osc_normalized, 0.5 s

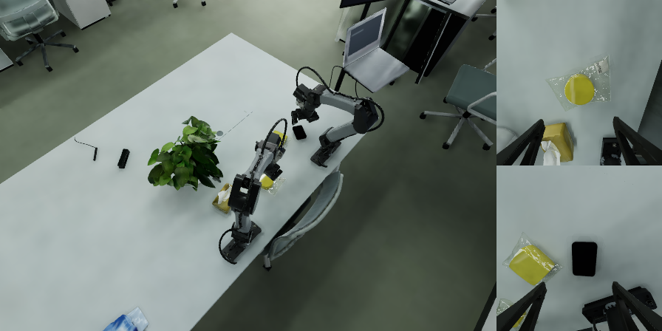R 185 -332 104, 17 1 -99, -53 -84 -10, 92. L 113 34 127, 4 -13 -99, -100 0 -4, 92. Camera -266 579 1314, 34 -37 -86, -74 -68 0

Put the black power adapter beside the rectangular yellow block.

[0.000, -0.001, 0.032, 0.005, 0.016, 0.002, -1.00, 0.000, 0.000, 0.000, 0.000, 0.000, 0.000, -1.00]
